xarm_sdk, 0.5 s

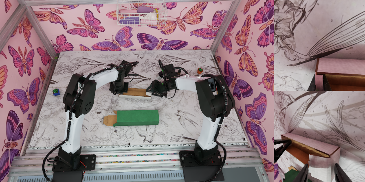R 374 -90 45, 23 60 -77, -13 -76 -63, 41. L 392 94 19, 15 4 -99, -13 -99 -6, 8. Camera -156 9 877, 54 -2 -84, -4 -100 0
right.set_servo_cartesian([373.8, -89.9, 45.0, -140.4, -5.6, -14.0])
right.set_gripper_position(381)
left.set_servo_cartesian([392.5, 94.4, 19.1, -176.7, -8.1, -7.7])
left.set_gripper_position(75)

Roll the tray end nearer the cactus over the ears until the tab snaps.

right.set_servo_cartesian([372.9, -91.7, 42.6, -153.0, -7.0, -12.0])
right.set_gripper_position(296)
left.set_servo_cartesian([392.1, 92.4, 19.0, -177.4, -8.4, -8.0])
left.set_gripper_position(24)
